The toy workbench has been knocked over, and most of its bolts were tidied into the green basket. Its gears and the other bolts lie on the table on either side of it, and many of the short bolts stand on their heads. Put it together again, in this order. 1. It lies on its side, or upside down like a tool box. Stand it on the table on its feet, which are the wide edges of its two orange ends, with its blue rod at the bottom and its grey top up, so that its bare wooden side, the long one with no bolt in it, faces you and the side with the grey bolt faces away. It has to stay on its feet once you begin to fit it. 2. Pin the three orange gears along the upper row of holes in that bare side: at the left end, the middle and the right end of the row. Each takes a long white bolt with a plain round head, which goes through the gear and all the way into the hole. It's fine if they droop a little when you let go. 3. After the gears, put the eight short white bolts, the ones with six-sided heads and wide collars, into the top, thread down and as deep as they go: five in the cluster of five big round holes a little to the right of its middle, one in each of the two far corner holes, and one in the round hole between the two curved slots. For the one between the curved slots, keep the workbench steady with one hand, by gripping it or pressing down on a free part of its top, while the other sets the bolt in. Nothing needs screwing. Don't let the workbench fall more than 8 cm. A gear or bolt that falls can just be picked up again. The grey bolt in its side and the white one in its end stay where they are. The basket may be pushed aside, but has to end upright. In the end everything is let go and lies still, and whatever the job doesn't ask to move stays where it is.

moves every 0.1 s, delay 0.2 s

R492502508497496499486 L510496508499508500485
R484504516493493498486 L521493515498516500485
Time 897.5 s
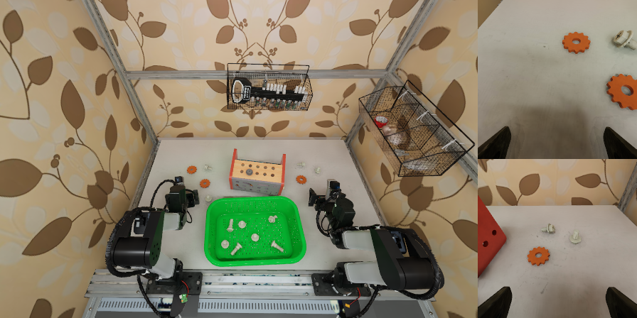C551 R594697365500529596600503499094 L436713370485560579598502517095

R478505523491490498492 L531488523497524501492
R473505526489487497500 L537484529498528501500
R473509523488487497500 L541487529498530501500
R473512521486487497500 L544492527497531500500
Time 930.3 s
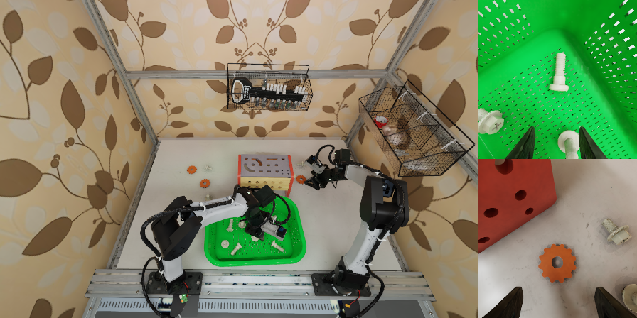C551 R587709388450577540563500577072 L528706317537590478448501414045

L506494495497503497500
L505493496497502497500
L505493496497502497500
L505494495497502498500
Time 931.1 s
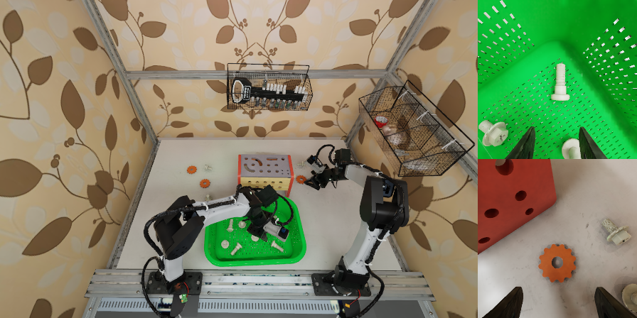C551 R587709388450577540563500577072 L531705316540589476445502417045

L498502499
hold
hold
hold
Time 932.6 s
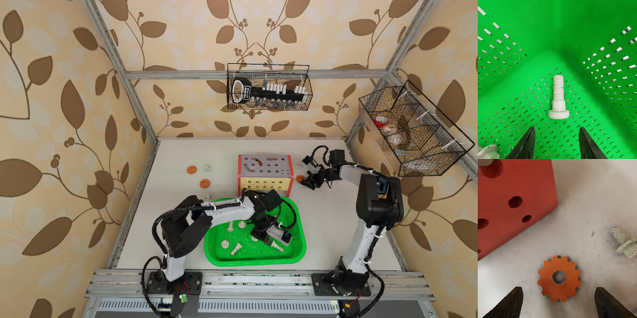C551 R583713391450576540563501578072 L534710313539588473442500418045

R495513505 L502515498
R495512506 L501515498
R496511505 L500513499
R497509503 L499511499
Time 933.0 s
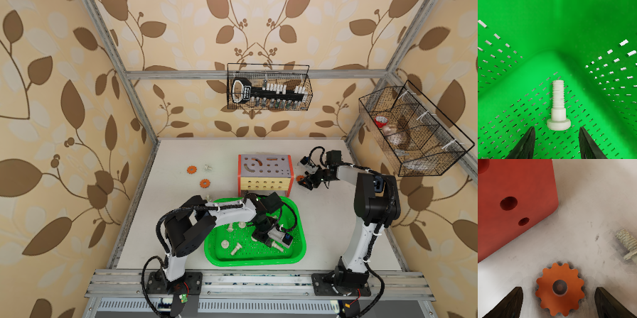C551 R581715392450577540563501578072 L536713312539588473442500418045

R499506503 L498508499
R499505503 L497508499
R499505502 L496508499
R499506502 L496508500
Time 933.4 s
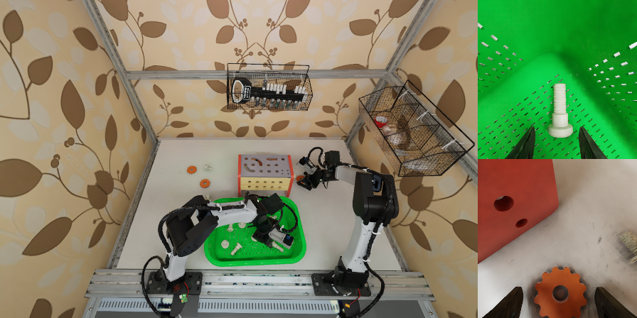C551 R581716392450577540563501577072 L536714312539588473442501418045

R499505501 L496506500
R500505500 L499503501
R500503499 L499502502
R500502498 L499501502
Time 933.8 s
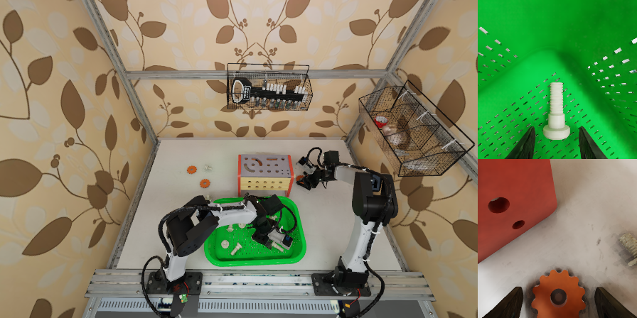C551 R581717393450577541563500577072 L536716312539588473443499418045

R500502498
R500502498
R500502498
R500502498
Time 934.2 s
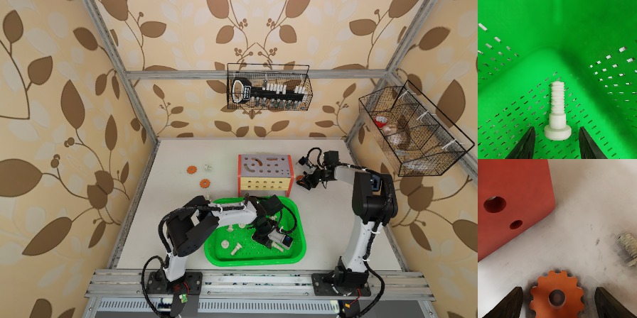C551 R581717394451577541564499577072 L536716312539588474444500417045

R499502498
R499502498
R500501498
hold
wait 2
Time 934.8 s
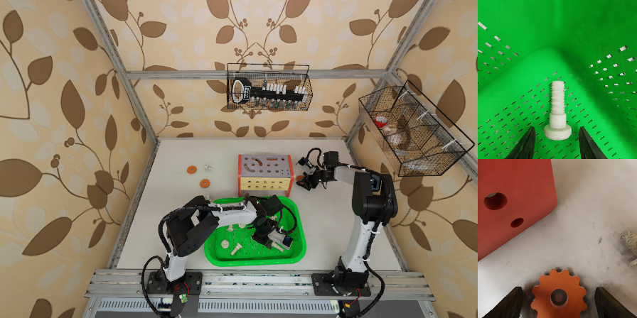C551 R581718393451577541564500577072 L535716312539588474444500417045

R500500500500500501460 L500500499500501500460
R500500500500500501460 L500500499500501500460
R500500500500500501460 L500500499500500500476
R500500500501500501460 L500500500500500500477
R500500500500500501460 L500500500500500500477
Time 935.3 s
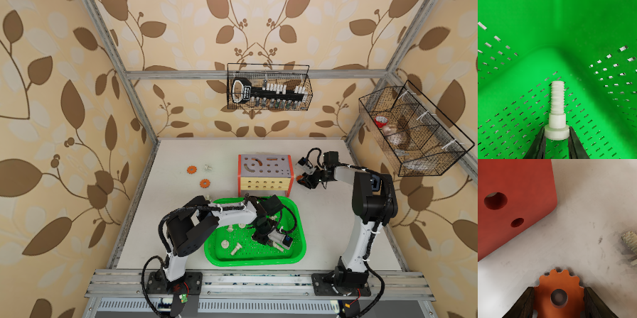C551 R581718393451577541564500577049 L535716312539588474444500417024

R500500500500500501460 L500500500500500500477
hold
hold
R506478492500501502490 L495478504
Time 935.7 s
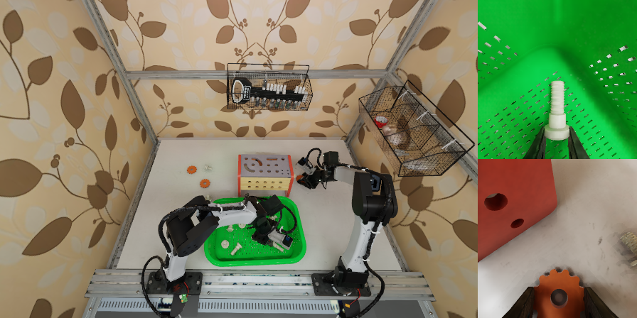C551 R580718393451577541564500577049 L535716312539588474444500417024

R511456486500502504490 L489457508
R506445476500505511490 L486437512500497499490
R498436472503507517490 L487420518501495495490
R488441469504507523490 L489429519501489491490
R482448470503506526490 L489448518498485489490
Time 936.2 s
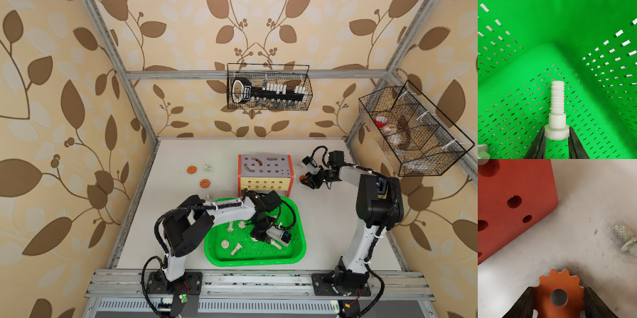C551 R583711389448575541566505575049 L533709314537589474446498416024

R486461483503504520490 L492471509496488492490
R487458486504504520490 L496481509494486491490
R487453484505504522490 L501482512494485489490
R489458485505503518490 L502480511496487488490
